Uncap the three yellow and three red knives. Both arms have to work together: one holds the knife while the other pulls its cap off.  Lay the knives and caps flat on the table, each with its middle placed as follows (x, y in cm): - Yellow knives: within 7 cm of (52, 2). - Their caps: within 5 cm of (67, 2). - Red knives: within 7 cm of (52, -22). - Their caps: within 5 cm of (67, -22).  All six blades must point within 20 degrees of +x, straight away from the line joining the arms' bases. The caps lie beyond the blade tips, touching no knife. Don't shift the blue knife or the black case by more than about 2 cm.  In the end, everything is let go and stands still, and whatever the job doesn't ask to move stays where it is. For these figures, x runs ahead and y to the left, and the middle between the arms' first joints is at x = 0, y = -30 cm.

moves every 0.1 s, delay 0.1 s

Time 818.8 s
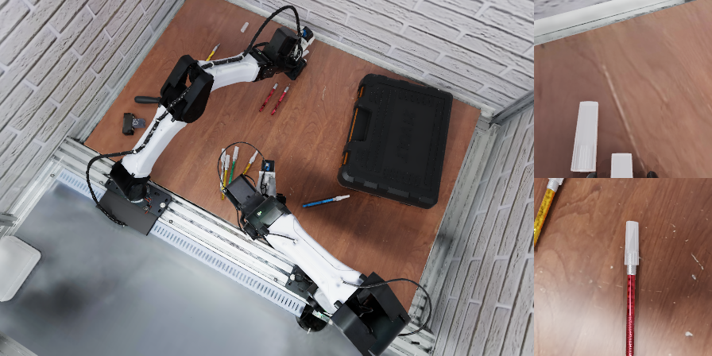C575 R498708286507592538600496492037 L528726411557565550567498425026

R501514495504504503500 L487455488
R496513503505503505500 L485436485
R492510507506503506500 L489434489
R490507509506502507500 L492442492503499499500
R489500509507502507500 L494467494
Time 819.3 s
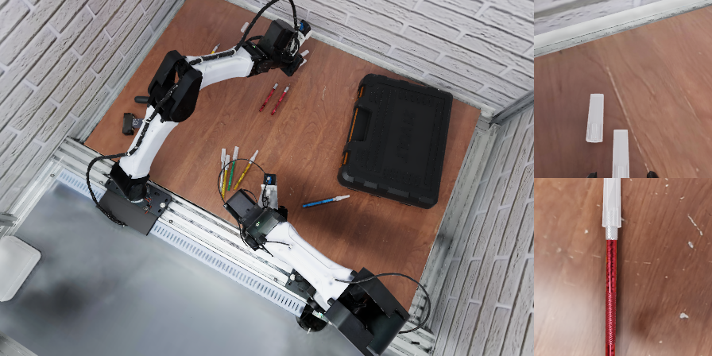C575 R501717280511593535599492491037 L525714408557565550567498425026

R490496509506502507500 L494489493
R490492509506502506500 L495496494
R491491508505502506500 L496494495
R492491506505502505500 L497492496
R493491506505502505500 L498491496
